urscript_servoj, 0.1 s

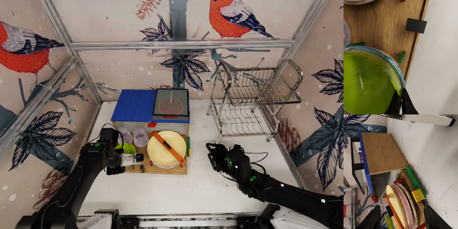R joints 37 67 19 22 8 93, 290 -116 124, 79 42 -44, -39 -22 -90, 57. L joints -1 70 48 -56 3 83, 231 294 105, 20 -5 -98, -97 -12 -20, 4. Camera -48 61 797, 64 0 -77, -1 -100 -1
servoj([0.6442, 1.1747, 0.3369, 0.3906, 0.1405, 1.6179]) # right
rq_move(94) # right
servoj([-0.0141, 1.2212, 0.8384, -0.9687, 0.0582, 1.4497]) # left
rq_move(244) # left

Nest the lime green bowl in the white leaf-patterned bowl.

rq_move(91) # right
servoj([-0.0141, 1.2219, 0.8378, -0.9664, 0.0581, 1.4497]) # left
rq_move(255) # left
